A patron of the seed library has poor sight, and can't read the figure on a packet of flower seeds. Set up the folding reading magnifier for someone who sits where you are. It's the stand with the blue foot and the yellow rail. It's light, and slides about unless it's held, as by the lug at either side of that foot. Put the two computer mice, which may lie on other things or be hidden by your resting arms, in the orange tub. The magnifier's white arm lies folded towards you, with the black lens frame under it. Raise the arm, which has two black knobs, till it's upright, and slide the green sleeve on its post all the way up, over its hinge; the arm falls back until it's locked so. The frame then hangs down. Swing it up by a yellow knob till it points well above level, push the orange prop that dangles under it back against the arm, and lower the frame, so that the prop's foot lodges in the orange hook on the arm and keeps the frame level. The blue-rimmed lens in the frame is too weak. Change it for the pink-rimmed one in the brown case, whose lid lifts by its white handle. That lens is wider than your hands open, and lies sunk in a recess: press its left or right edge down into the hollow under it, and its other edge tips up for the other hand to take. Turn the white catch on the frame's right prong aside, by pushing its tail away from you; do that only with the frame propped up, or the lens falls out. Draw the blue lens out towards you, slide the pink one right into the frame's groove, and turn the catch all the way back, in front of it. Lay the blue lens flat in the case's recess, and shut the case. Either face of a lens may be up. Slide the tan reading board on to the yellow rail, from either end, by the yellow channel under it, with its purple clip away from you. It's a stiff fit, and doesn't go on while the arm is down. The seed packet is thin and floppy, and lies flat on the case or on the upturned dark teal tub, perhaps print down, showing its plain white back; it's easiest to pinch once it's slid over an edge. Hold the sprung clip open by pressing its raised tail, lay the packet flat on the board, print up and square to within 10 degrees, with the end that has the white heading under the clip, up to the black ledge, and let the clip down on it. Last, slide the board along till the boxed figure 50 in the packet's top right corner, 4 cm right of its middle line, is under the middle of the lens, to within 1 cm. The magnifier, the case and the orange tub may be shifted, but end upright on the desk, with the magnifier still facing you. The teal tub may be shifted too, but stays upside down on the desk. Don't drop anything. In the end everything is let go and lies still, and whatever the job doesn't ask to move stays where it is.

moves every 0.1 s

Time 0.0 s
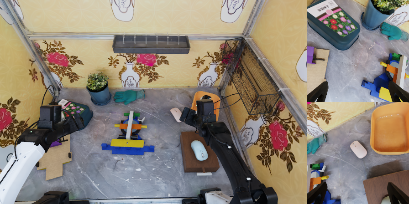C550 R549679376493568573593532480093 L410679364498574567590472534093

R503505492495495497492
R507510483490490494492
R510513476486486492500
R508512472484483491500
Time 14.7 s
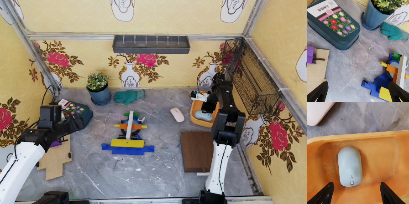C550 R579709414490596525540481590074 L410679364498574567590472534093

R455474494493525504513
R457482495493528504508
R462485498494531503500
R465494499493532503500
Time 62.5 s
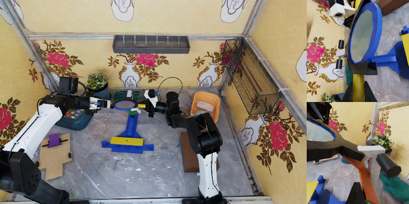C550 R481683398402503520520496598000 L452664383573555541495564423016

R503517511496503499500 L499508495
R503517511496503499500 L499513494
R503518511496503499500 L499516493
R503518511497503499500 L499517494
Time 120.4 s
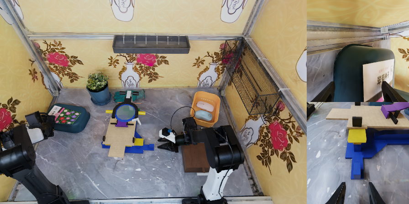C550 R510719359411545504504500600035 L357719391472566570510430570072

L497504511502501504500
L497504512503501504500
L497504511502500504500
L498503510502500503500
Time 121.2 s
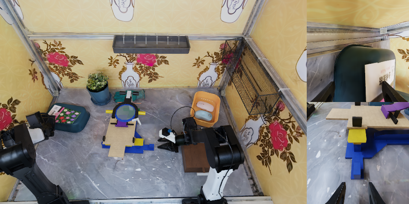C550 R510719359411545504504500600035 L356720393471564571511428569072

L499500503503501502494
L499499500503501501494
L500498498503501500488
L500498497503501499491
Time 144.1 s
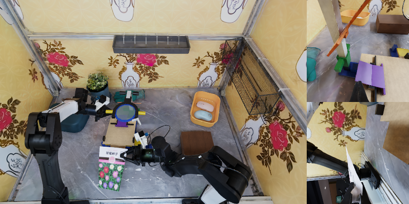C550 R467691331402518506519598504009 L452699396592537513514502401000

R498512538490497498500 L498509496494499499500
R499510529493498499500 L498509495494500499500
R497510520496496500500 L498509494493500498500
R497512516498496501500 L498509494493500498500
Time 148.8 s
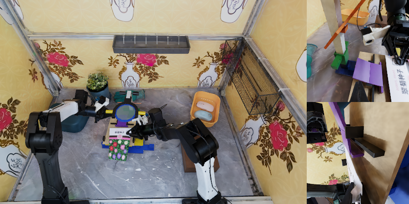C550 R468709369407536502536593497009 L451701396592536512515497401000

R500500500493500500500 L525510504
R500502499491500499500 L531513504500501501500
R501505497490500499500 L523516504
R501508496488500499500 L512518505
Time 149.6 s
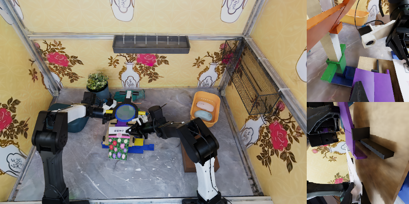C550 R468706369406534499534593490009 L460706396593535510512497401000

R502512502495501498500 L500512501
R502512507495501497500 L500511501
R502510511497501498500 L500511500
R502507511498501498500 L500511500
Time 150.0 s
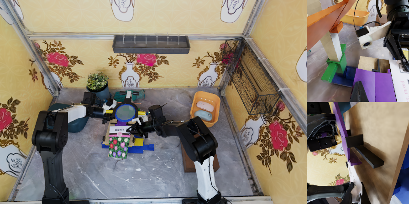C550 R468708371406535499535593486009 L460707397593535511512498401000

R502507509 L500510500
R502508509 L500509500
R503509512 L500508500
R503510515501503498500 L499507500
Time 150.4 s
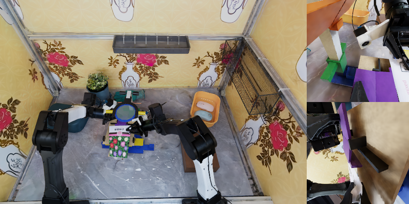C550 R468707372406533495534593485009 L460707397593535511513498401000

R503510515502504497500 L499506500
R503511515502505497500 L499506500
R504511514503506496500 L499505499
R503511514503506496500 L499505499
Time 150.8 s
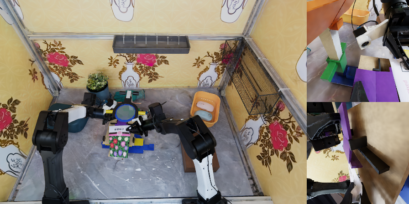C550 R468706372406533493533593484009 L460707397593535511513498401000

R504511514503506496500 L499505499
R504511514503506496500 L499505499
R504511514503506496500 L499504499
R503511514503506496500 L499504499
R504511512502506496500 L499504499
R504510512502506496500 L499504499
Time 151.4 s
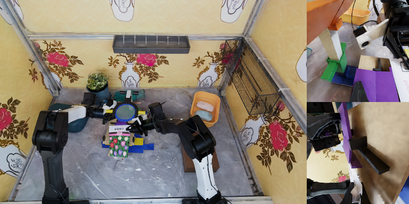C550 R468707372406533494533593485009 L460707397593535512513499401000

R504510511502506496500 L499504498
R504510512502506496500 L500504498
R504510511502506496500 L500504498
R504510511502506496500 L499504498
R504510511501506496500 L499504498
R504510511501506496500 L499504498
R504509510501506496500 L500504498
R504509510501506496500 L499504497
R504509510501506496500 L499504498
R504510510501506496500 L500504498
R504509510501506496500 L500504498
R504509510501506496500 L499504498
R504509510501506496500 L499504498
R504508505501506496500 L499504498
R503508501501506496500 L500504498
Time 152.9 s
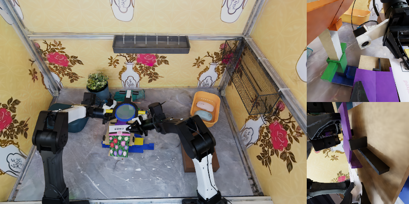C550 R468707373406533494533593486009 L460707398593535512513500401000

R503508500501506496500 L500504498
R503507497500506496500 L499504498
R503505494499506496500 L499504498
R503504492498506496500 L499504498
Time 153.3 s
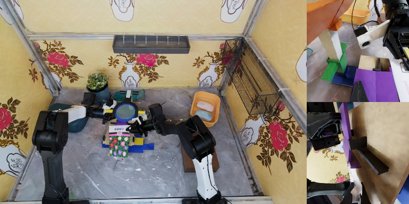C550 R467708372406533496533594489009 L460707398593535512513500401000

R504504491497505496500 L500504498
R503503490497503496500 L500505498
R503503489496502497500 L499506498
R502503487496501497500 L499507498
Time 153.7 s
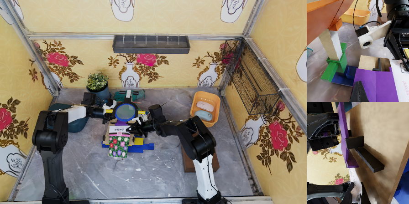C550 R468708372406534498534594489009 L460707398593535512513500401000

R502504485496500497500 L499508498
R502503486496500498500 L500508498
R502502486496500498500 L500508498
R502501487495500498500 L500508498
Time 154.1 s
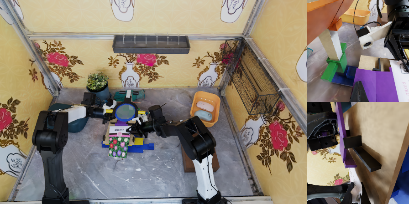C550 R468709372406534499534594490009 L460707398593535512513500401000

R502501487495499498500 L499508498
R502501486495499498500 L499508498
R502501486495499498500 L499508498
R502501487495499498500 L500508498
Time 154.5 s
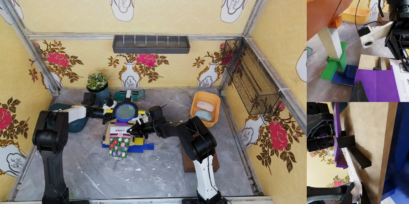C550 R468710372407536501536592488009 L459708398593536512513499401000

R499497489496498500500 L500506497
R498496488497496501500 L500504498
R498496490497496502500 L500504498
R498496491498496502500 L500504498
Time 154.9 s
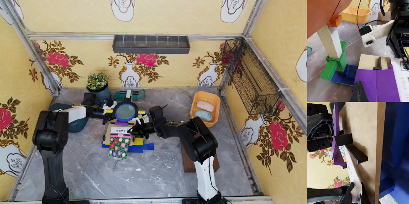C550 R469710371407538502537592485009 L459708398593536512513499401000

R498496492499496502500 L500504497
R498497494499497502500 L500504498
R498497496500497502500 L500504498
R497497497 L500504498
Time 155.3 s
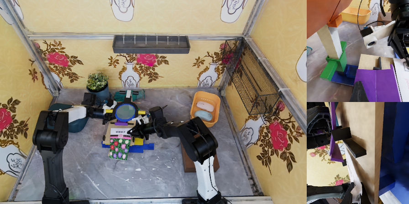C550 R469710369407537499537592484009 L459708398593536512513499401000

R498497499 L500504498
R498497501 L500504498
R499497502 L500504498
R499497503 L500504498
R499497503 L500504498
R499497503 L500504498
R499498503 L500504497
R499498503 L500504498
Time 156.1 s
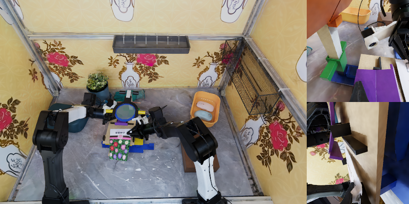C550 R469710369407536497536592484009 L459708398593536512513499401000

R499498503 L500504498
R499498502 L500504498
R500499502 L500504497
R500499502 L500504498
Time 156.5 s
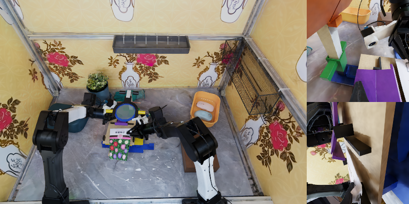C550 R469709369407536498536592485009 L459708398593536512513499401000

L500504498
L500504498
L500504498
L500504498
R500500506 L500504498
R500500510500501500500 L500504498
R501501512 L500504498
R502506511498502499500 L500504498
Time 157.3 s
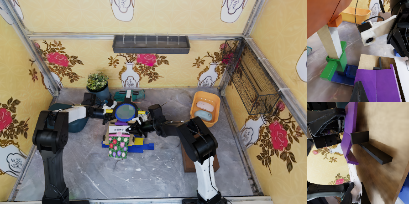C550 R467706372406534499534593489009 L459708398593536512513499401000

R504511507496502498500 L500504498
R504514506495501497500 L500504498
R504514507495501497500 L500504498
R504514509496502497500 L500504498
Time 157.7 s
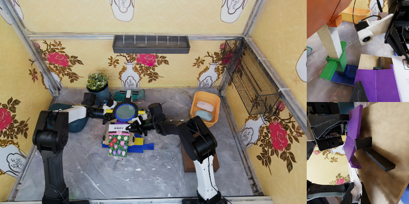C550 R467706373406533498533594489009 L459708398593536512513499401000

R505515511496503497500 L500504498
R506515514497504496500 L500504498
R506515516497504496500 L500504498
R506515515498505496500 L500504498
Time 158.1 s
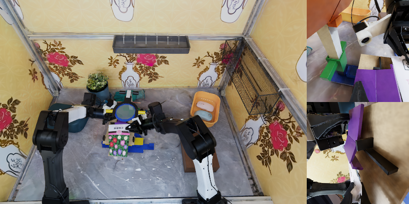C550 R467705373406532495533594488009 L459708398593536512513499401000

R506516514498506496500 L500504498
R507516514499506496500 L500504498
R507516514499506496500 L500504498
R507516514499507496500 L500504498
R507516514499507496500 L500504498
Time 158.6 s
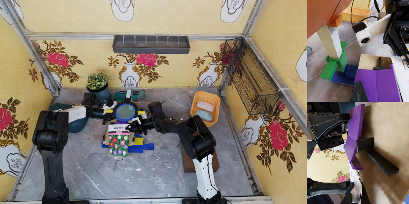C550 R467705373405532494533594488009 L459708398593536512513499401000

R506516514499507495500 L500504498
R506515514499507495500 L500504498
R506515514499507495500 L500504498
R506515514499507495500 L500504497
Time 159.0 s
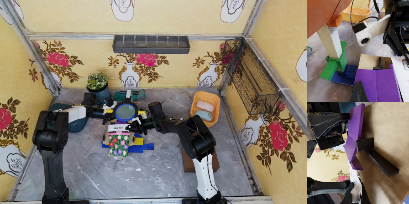C550 R467705373405531494532594488009 L459708398593536512513499401000

R506515514499507495500 L500504498
R506515514499507495500 L500504498
R506515514499507495500 L500504498
R506515514499508494500 L500504498
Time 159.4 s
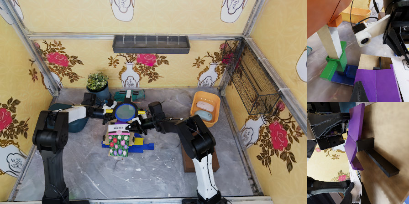C550 R467705373405531493532594488009 L459708398593536512513499401000

R506515513499508494500 L500504498
R500500500500500500500 L500504498
L500504498
L500504498
L500504498
R502502497500501498500 L500504498
R503503493499502497500 L500504498
R503503493499502497500 L500504498
R504505490499504495500 L500504497
R505506488498504494500 L500504498
R505507487497505493500 L500504498
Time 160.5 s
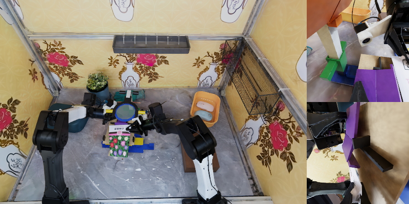C550 R468706372406533496533593488009 L459708398593536512513499401000

R504508489497504493500 L500504498
R503509489496504492500 L500504498
R503511489495504492500 L500504498
R503511489495504493500 L500504498
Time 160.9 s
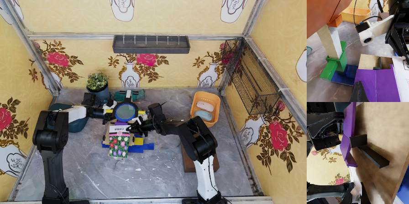C550 R468707372407536498536592487009 L459708398593536512513499401000

R504511490495503494500 L500504498
R504510491495503494500 L500504497
R504508491495502495500 L500504498
R502504490496501497500 L500504498
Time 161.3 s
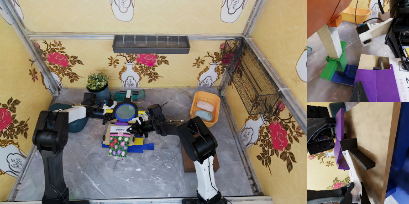C550 R468710373409540502540591485009 L459708398593536512513499401000

R501501488496499499500 L500504498
R500499488496499500500 L500504498
R500497491497499500500 L500504498
R500497493 L500504497
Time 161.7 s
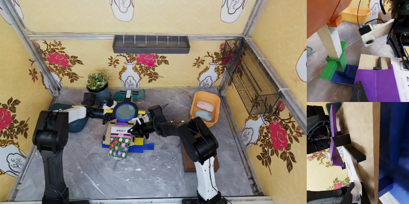C550 R469710371409542501541590482009 L459708398593536512513499401000

R499498495 L500504498
R498498496 L500504497
R498498497 L500504498
R498498497 L500504498
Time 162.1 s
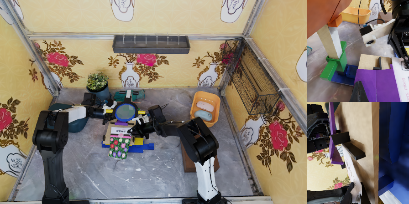C550 R469710371409542501541589482009 L459708398593536512513499401000

R498498498 L500504498
R499498499 L500504498
L500504498
L500504498
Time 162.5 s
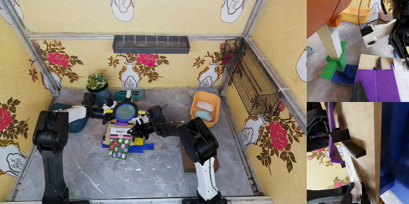C550 R469710370409542500541589482009 L459708398593536512513499401000

L500504498
L500504497
L500504498
L500504498
L500504498
L500504497
L500504498
R500501502 L500504498
R499502504502499501500 L500504497
R499502505 L500504497
R499502507 L500504498
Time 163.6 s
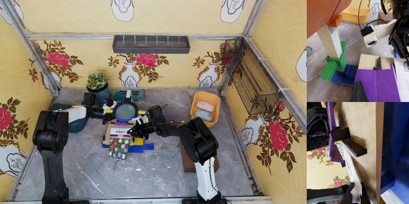C550 R469710370409541499541590482009 L459708398593536512513499401000

R499502508 L500504498
R499503509 L500504498
R499505509 L500504498
R500507509 L500504498
